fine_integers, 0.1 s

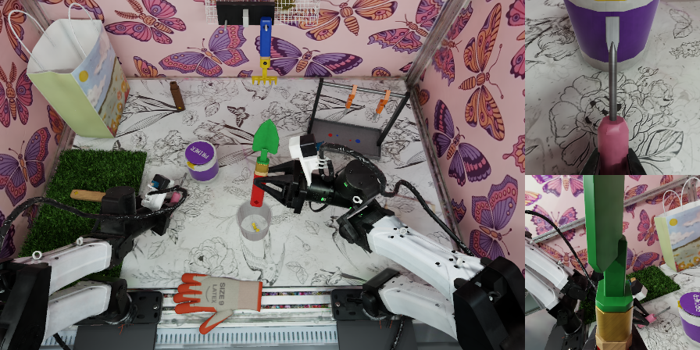R 207 -31 281, 17 98 8, 93 -13 -35, 20. L 259 207 37, 66 -42 -63, -54 -84 0, 20. Camera -93 -21 849, 47 -2 -88, -2 -100 2
20707,-3084,28125,-13854,-7974,-11056,1992,25856,20703,3693,25240,-7432,12124,1966

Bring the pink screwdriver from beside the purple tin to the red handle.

20700,-3083,28143,-13845,-7979,-11058,0,24573,20735,3822,25379,-7697,11328,34
